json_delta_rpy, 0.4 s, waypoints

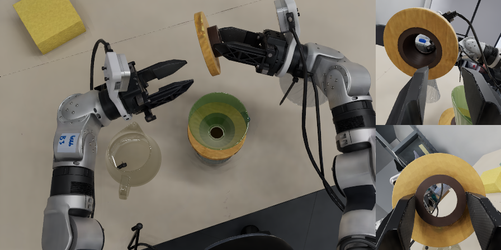R 409 -75 222, 40 90 17, 72 -19 -67, 48. L 373 -7 217, 11 -98 18, -96 -6 26, 33. Camera 102 50 925, 26 -6 -96, -23 -97 0

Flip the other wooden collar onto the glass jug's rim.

{"right": {"position": {"x": -1.1, "y": -1.5, "z": 5.0}, "rotation": {"roll": 0.6, "pitch": -0.9, "yaw": 0.0}, "grip": 0.05}, "left": {"position": {"x": 0.6, "y": -0.1, "z": 0.3}, "rotation": {"roll": 0.8, "pitch": -0.3, "yaw": -0.1}, "grip": 0.40}}
